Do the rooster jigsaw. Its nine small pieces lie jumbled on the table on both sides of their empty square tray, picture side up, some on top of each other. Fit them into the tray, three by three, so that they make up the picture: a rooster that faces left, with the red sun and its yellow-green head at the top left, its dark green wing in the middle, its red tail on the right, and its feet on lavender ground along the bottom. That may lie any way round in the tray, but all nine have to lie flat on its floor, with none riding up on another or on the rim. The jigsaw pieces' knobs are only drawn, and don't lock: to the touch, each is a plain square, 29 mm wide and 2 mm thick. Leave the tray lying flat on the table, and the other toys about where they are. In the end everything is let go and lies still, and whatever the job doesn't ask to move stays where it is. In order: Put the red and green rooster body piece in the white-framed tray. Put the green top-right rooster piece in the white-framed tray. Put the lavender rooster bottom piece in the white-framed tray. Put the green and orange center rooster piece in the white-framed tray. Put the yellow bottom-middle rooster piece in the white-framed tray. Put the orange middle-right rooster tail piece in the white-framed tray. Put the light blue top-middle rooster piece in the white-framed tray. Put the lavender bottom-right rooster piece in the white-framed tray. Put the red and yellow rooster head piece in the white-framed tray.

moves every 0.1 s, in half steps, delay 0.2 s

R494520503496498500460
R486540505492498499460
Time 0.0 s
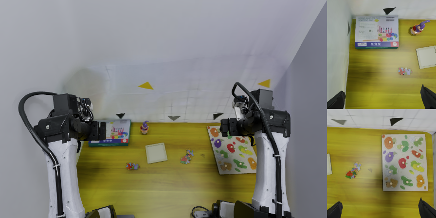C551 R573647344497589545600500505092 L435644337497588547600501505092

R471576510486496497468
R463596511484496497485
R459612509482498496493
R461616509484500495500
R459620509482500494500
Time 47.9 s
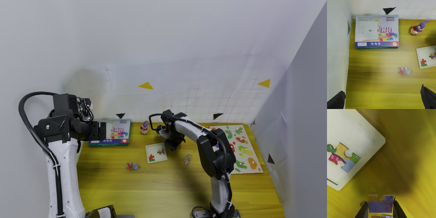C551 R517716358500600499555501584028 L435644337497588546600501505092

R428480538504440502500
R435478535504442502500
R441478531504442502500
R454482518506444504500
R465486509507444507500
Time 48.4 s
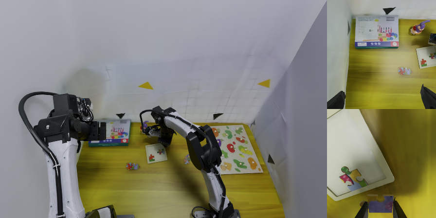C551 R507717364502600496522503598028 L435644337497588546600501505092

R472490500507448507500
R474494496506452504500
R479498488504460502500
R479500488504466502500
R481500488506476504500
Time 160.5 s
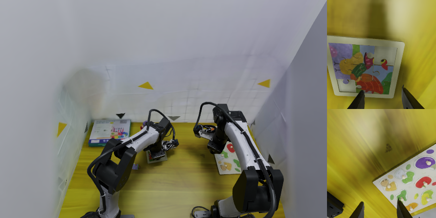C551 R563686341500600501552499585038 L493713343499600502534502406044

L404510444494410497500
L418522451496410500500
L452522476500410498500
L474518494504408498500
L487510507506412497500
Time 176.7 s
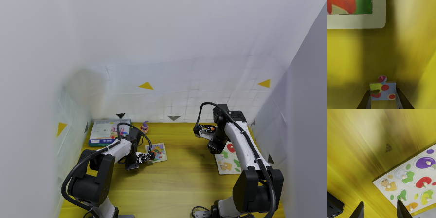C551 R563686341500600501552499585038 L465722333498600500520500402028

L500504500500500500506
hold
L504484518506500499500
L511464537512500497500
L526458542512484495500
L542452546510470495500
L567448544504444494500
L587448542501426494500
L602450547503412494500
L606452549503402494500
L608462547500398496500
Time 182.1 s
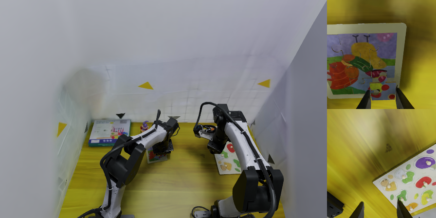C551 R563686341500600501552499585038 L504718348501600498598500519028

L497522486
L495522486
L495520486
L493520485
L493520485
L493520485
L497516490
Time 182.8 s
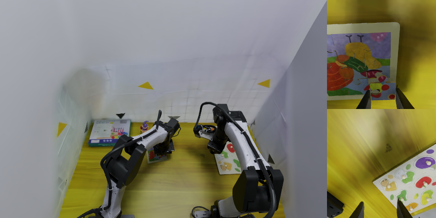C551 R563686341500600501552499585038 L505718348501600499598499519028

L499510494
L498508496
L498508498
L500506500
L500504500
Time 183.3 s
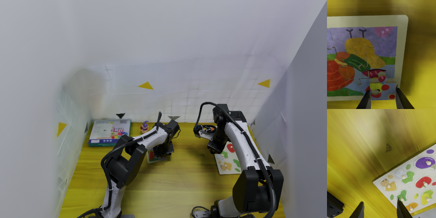C551 R563686341500600501552499585038 L504720347501600498598500520028

L500504500
L500504500
L500504500
L500504500
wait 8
L505488508504500498500
L511476515506500497500
L507478509504500498500
L502480504500500500500
L500484500
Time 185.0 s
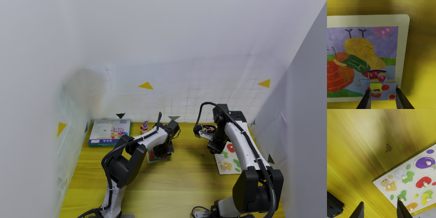C551 R563686341500600501552499585038 L505720347501600498598500520029

L502484504
L502490504
L502496504
L500500502
L498504500
L498506500
L496508498
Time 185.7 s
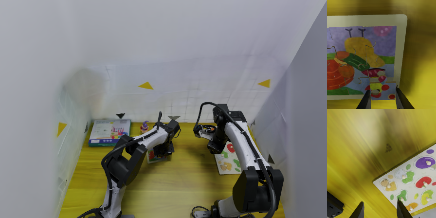C551 R563686341500600501552499585038 L504719347500600497598500520029

L494508496
L495508494
L495506494
L495506494
L495506494
L496504496
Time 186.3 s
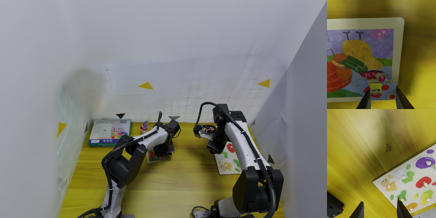C551 R563686341500600501552499585038 L505720347501600498598499520028

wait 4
L505486508504500498500
L511474515506500497500
L501476514504500498500
L493478511500500500500
L495478514
L501480514
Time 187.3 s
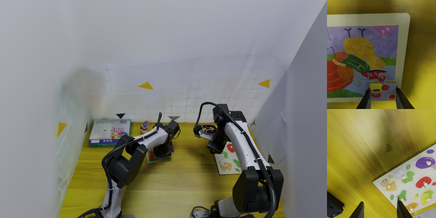C551 R563686341500600501552499585038 L504720346500600497598500520028

L505486512
L507492509
L507496507
L506500504
L503502506
L500502504
hold
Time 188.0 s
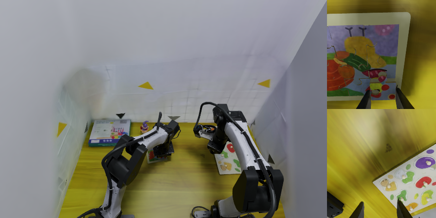C551 R563686341500600501552499585038 L504720347500600497598500520029

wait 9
L505488506504500498500
L511476513506500495500
L499478512504500498500
L491480511500500500500
L493480509
L497480512
L503484512
L507490509
L507494507
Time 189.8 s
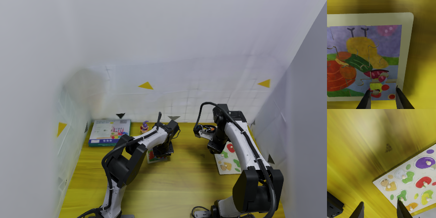C551 R563686341500600501552500585038 L504720346500600497598501520029

L506498503
L506500503
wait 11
L503488508504500498500
L509476515506500497500
L501478512504500498500
L493478509500500500500
L495478510
L501478512
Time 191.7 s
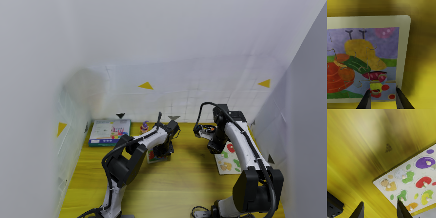C551 R563686341500600501552500585038 L504721347500600497598500519029

L507484513504500496500
L509490509504500496500
L507496507
L508500503
L508502503
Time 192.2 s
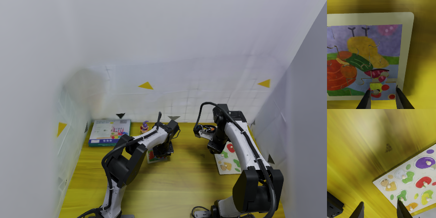C551 R563686341500600501552500585038 L504720346500600496598501520029

L506502501
hold
hold
hold
hold
hold
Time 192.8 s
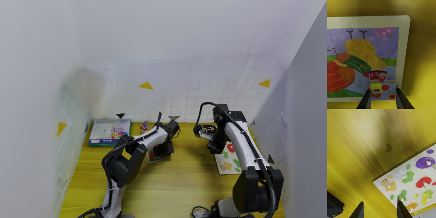C551 R563686341500600501552500585038 L504720347500600497598500520029

hold
hold
hold
hold
hold
hold
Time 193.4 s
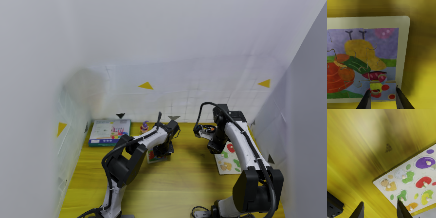C551 R563686341500600501552500585038 L504720347500600498598500520029

L503488506504500498500
L509476515506500497500
L501478512504500498500
L493478509500500500500
L495478510
L501478512
L507484513504502496500
L509490509504502496500
L510496505
L508500503
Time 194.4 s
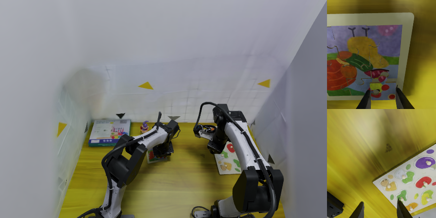C551 R563686341500600501552500585038 L504720346500600496598501520029

L506502503
L504502500
L502502498
L502502498
L502502496
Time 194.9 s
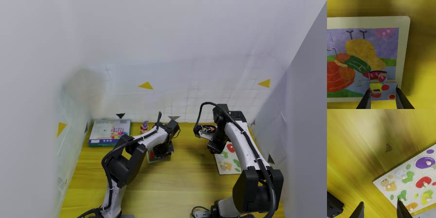C551 R563686341500600501552500585038 L504720347500600498598500520029

L500502496
L498502496
hold
hold
hold
hold
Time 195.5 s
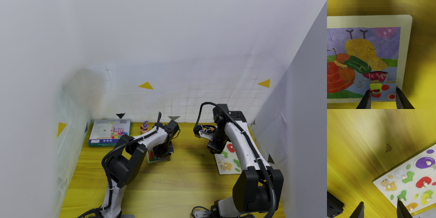C551 R563686341500600501552500585038 L504721347500600497598500520029

hold
L505486508504500498500
L511474515506500497500
L503476512504500498500
L495476512502500500500
L497476512
L503476512
L507482513
L509488509
L509492507
L508496505
L506496504
L502498502
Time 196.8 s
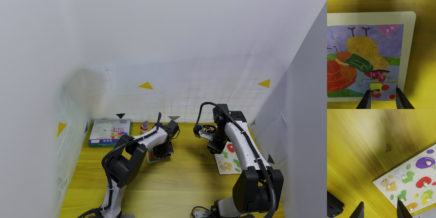C551 R563686341500600501552500585038 L504721346500600497598501520029

hold
hold
L502496502
L502496502
L502496502
L502496502
L502496502
hold
hold
hold
hold
L500496502
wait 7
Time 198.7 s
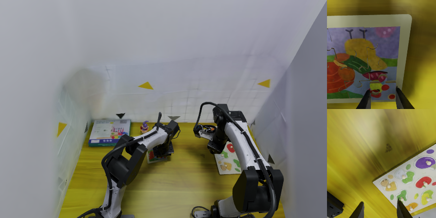C551 R563686341500600501552500585038 L504721347500600498598500520029

hold
L505488508502500498500
L511476515504500494500
L507478509502500496500
L502482502498500500500
L498490498
L500496500
L502504502
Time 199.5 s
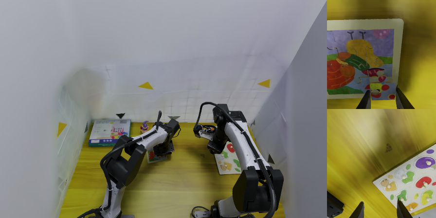C551 R563686341500600501552500585038 L504718348501600499598499520029

L500510500
L498514498
L496518496
L496518496
L495520492
L493520491
L493520489
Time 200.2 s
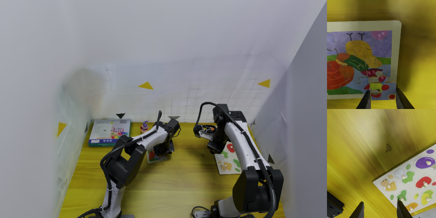C551 R563686341500600501552500585038 L505718348501600500598499520029

L493520489
L493520489
L495516492
L496512496
L498510496
L498510498
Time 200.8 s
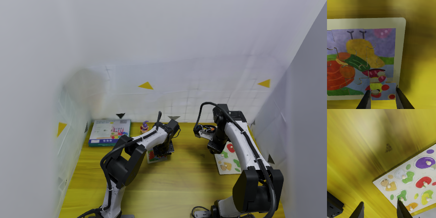C551 R563686341500600501552500585038 L504719347501600499598499520029

L498510498
L498510498
L498508498
L500504498
hold
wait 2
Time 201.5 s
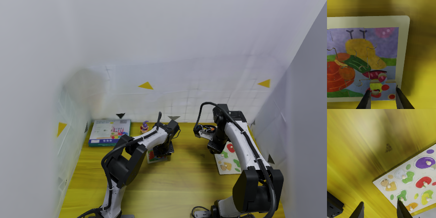C551 R563686341500600501552500585038 L504720347500600498598500520029

L500502500500500500514
L500500500500500500510
hold
hold
hold
hold
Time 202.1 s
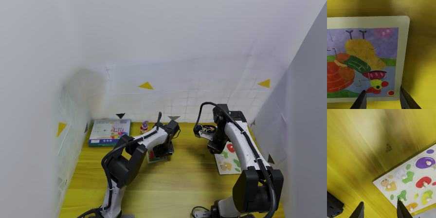C551 R563686341500600501552500585038 L504720347500600498598500520039

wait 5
L509476513506500497500
L520452526511500493500
L502434520511494493500
L485418515511490493500
L450408498509482493500
L424396492509476493500
L401402480506470495500
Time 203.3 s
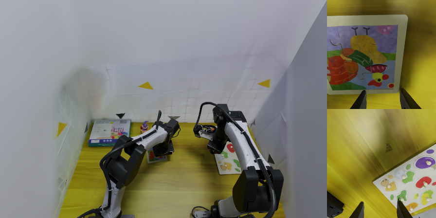C551 R563686341500600501552500585038 L503716347501600498598500521039

L394414471504470496500
L392424467504472498500
L392428467504472498500
L406440472504476498500
L418450475504478498500
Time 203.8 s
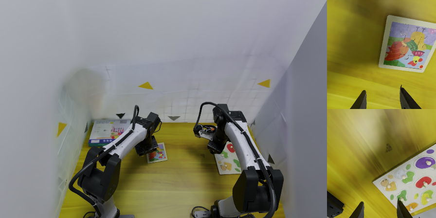C551 R563686341500600501552500585038 L482700341501600498592500539039

L438466479504486500500
L452474480504490500500
L471480487
L485482493
L492484495
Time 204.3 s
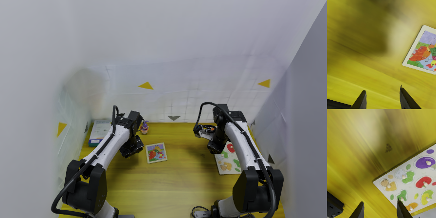C551 R563686341500600501552500585038 L468695337502600498585500552039

L492484495
L492484495
L494482496
L494486497
L496492498
L498496500
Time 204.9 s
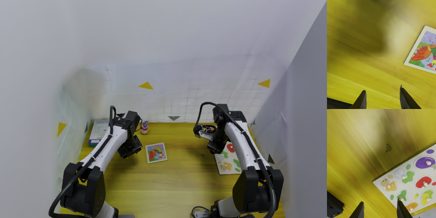C551 R563686341500600501552500585038 L467693337502600499585499552039

hold
hold
hold
hold
hold
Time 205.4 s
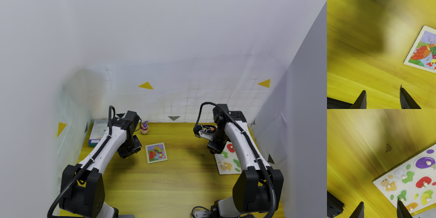C551 R563686341500600501552500585038 L466692336502600499585498552039

hold
hold
hold
hold
hold
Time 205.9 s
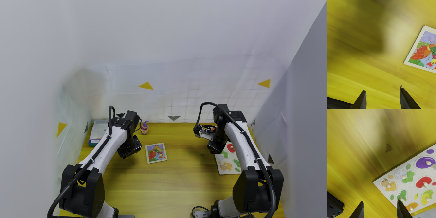C551 R563686341500600501552500585038 L466692336502600499585499552039

hold
hold
hold
hold
hold
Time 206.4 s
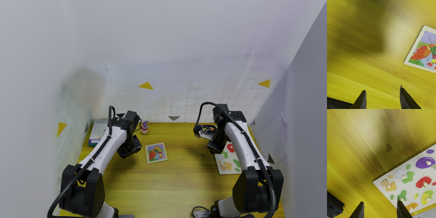C551 R563686341500600501552500585038 L466692336502600499585499552039

done
